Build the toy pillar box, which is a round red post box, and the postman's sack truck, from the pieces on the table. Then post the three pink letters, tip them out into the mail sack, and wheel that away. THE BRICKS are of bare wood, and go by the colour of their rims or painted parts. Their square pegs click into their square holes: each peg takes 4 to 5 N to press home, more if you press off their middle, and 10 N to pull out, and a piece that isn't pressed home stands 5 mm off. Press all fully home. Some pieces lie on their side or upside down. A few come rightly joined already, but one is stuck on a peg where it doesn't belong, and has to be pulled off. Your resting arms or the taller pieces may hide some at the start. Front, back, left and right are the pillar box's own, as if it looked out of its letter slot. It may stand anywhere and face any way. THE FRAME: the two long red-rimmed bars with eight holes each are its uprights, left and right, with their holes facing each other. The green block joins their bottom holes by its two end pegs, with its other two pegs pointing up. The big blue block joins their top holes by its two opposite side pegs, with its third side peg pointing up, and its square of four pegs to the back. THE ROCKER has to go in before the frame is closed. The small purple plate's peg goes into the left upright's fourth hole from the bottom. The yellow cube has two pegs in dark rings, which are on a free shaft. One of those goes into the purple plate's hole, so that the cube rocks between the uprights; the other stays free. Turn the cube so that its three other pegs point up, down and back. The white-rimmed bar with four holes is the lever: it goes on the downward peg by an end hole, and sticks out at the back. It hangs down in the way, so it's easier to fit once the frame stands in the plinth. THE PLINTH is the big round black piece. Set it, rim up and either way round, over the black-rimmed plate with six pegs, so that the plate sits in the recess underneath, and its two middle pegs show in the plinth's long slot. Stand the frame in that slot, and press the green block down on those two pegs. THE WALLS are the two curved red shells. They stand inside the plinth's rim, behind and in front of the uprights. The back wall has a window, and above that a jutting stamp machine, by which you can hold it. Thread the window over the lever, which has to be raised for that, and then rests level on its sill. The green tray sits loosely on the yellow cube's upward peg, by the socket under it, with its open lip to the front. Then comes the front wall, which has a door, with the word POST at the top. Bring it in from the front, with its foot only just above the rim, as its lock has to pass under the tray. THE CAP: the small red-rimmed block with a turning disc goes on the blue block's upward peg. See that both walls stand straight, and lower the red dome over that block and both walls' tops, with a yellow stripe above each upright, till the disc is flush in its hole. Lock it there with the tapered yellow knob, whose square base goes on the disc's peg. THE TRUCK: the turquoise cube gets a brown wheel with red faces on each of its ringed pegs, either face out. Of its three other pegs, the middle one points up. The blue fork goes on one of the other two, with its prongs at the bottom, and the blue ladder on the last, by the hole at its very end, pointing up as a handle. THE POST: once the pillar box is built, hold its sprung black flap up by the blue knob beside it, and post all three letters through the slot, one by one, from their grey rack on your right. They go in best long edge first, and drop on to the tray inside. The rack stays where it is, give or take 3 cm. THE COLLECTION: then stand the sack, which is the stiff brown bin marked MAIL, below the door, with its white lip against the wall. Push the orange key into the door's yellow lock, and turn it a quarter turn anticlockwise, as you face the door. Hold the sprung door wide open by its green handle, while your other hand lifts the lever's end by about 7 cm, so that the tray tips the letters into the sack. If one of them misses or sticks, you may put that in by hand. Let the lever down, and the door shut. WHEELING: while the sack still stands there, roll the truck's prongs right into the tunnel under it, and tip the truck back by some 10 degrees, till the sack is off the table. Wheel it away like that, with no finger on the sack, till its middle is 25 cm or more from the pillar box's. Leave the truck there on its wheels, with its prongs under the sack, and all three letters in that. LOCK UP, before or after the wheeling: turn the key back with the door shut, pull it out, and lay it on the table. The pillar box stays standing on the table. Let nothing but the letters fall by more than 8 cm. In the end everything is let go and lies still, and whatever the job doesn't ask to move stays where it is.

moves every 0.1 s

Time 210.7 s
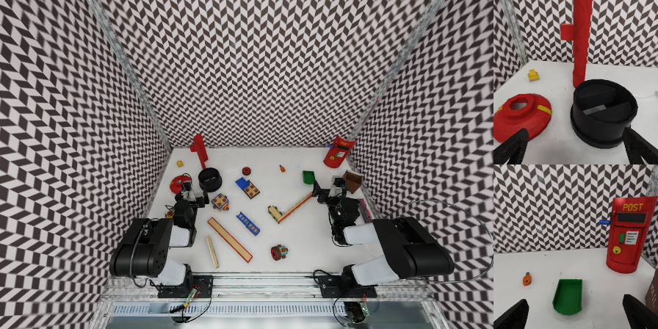C551 R589666359500508600600500500092 L436676354493519598600496508091

R498500508497499500500 L501499506498500500500
R496500515494499500500 L501499513496501500500
R494497525489499500493 L501494523492501500500
R492492530486498500493 L501489528490501500500
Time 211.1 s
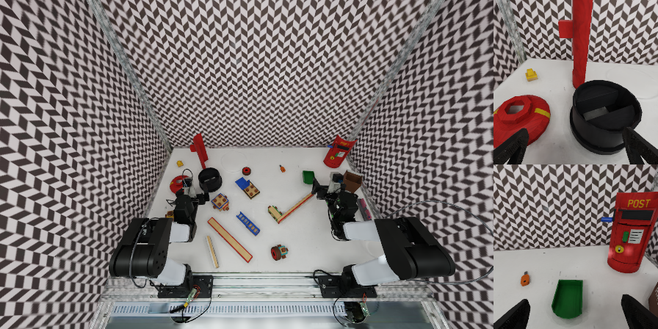C551 R589666364500513599600500500087 L436675359493523597600496508091

R491485528479498500476 L503479529484502500473
R488484523471497500479 L504474527477503500473
R487477503464497500460 L505462510470503500460
R486474483458496500469 L506457492465504500466
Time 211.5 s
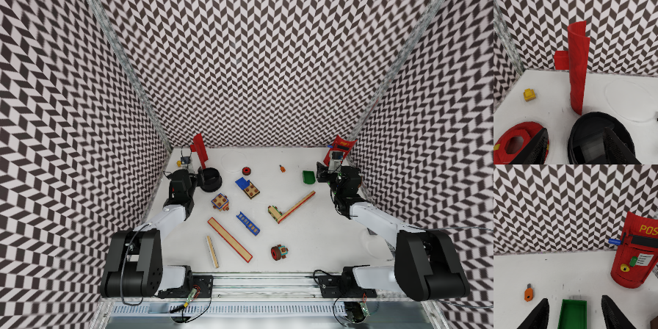C551 R586650374498529596600500502044 L436656371494534594600497508045

R489480457457497500460 L506466466463504499460
R492485441457497500470 L505476451463503499470
R494494433461498500476 L505492442465503499477
R496498433465498500492 L504495442469503500491
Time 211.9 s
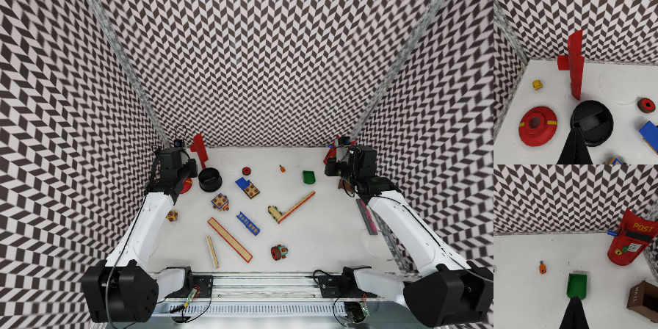C551 R585637364497556583600500504000 L437640362496556583600497507000

R497504438469499499500 L504497445474503500500
R497502444472499499500 L504493450478503499500
R496500452477500499500 L505492456481503499500
R497497458480500499500 L505492460483503500500
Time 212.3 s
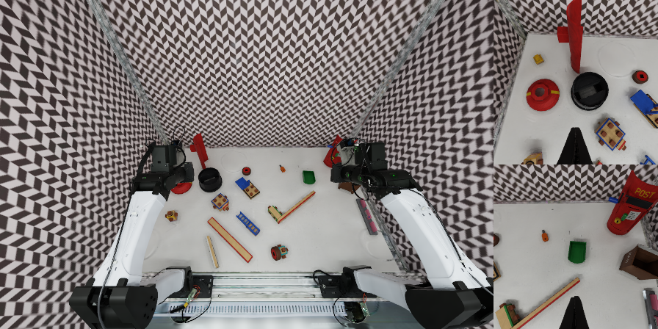C551 R584636352497572569600500505000 L437637351497570571600498506000

R497499464483500499500 L504494465485503500500
R499500469484501499500 L504496468486503500500
R499502474486501499500 L505496472488503500500
R499501477487501499500 L505497475489503500500
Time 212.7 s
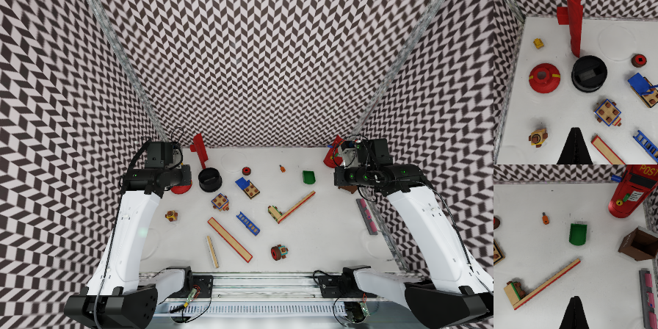C551 R584634344497581559600500506000 L438634343498578562600498506000

R500500480489501498500 L505498479491503500500
R500498482491501498500 L504499482491503500500
R500498484492501498500 L504499485492503499500
R500498485493501499500 L504498487493503499500
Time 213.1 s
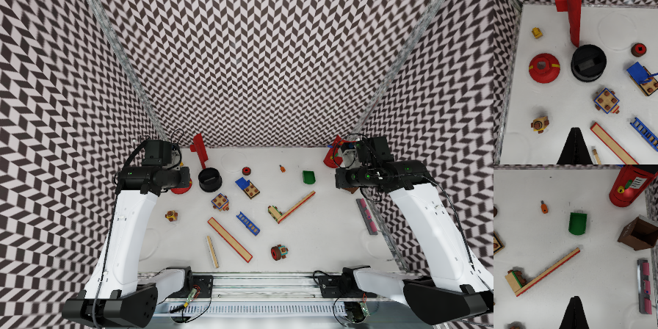C551 R583634340497585552600499506000 L438633338499582557600498505000

R500498487494501499500 L504499488495503500500
R500498488495501499500 L503499489495503500500
R500497489495501499500 L503499491496503500500
R500497490496501499500 L503497492497502500500
